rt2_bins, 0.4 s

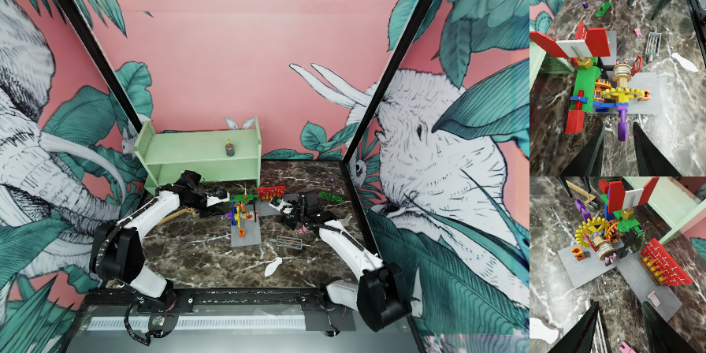R 295 -126 148, 43 59 -68, 88 -45 16, 54. L 319 118 142, 12 -68 -72, -99 -12 -5, 35. Camera -106 -46 891, 63 -2 -77, -1 -100 2

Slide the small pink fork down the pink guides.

0 127 105 130 130 167 86 108 128 128 129 129 129 129 159
